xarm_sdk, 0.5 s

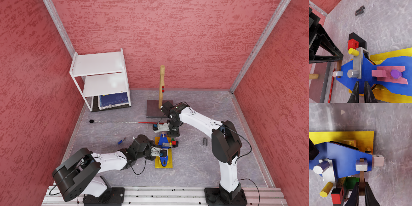R 302 -38 84, -4 13 -99, 100 1 -4, 9. L 230 23 81, 43 -72 -54, -80 -3 -60, 8. Camera -116 57 901, 63 0 -77, 1 -100 1
right.set_servo_cartesian([302.4, -38.0, 83.7, -177.9, -7.5, 90.1])
right.set_gripper_position(85)
left.set_servo_cartesian([230.3, 23.1, 81.1, -132.0, -36.2, -121.5])
left.set_gripper_position(76)

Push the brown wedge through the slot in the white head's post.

right.set_servo_cartesian([302.8, -24.0, 81.8, -177.1, -10.8, 90.1])
right.set_gripper_position(0)
left.set_servo_cartesian([227.5, 25.9, 75.3, -133.7, -35.8, -120.3])
left.set_gripper_position(77)
